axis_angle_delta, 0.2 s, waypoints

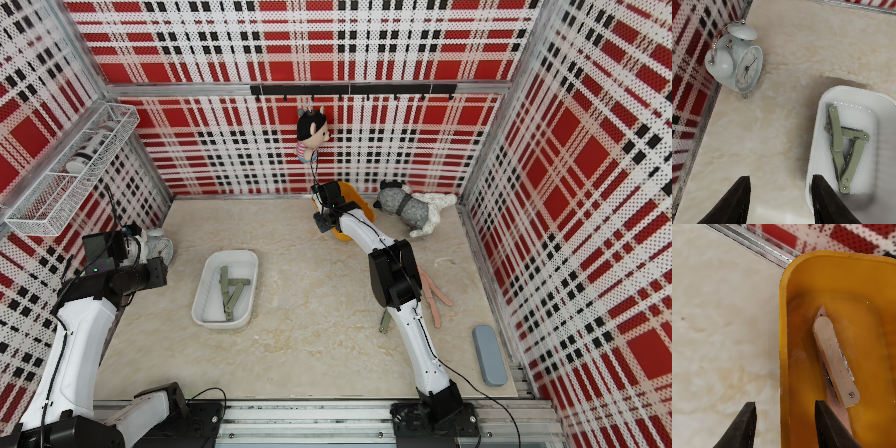R 588 -40 77, 61 21 -76, 48 -87 15, 42. L 288 379 225, 62 13 -78, 21 -98 0, 42. Camera -120 -73 902, 64 0 -77, 0 -100 0

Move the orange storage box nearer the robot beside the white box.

right position: 0.4 0.0 -1.0; rotation: -0.27 0.70 0.67 1.5; gripper: 4.2
left position: 0.0 0.0 0.0; gripper: 4.3
